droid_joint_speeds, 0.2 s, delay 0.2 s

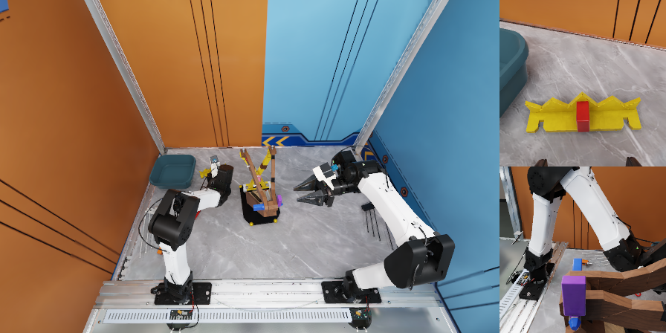R joints 9 83 80 -78 -82 -81, 221 -98 322, -14 98 -13, 99 14 -1, 38. L joints -22 108 58 18 -37 -20, 487 222 102, 85 32 -42, 34 -94 -3, 48. Camera -129 51 876, 64 1 -76, 0 -100 -1

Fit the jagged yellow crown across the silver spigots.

[0.00, 0.00, 0.00, 0.00, 0.00, 0.00, 0.60, 0.01, 0.05, -0.03, 0.02, 0.03, -0.06, 0.49]
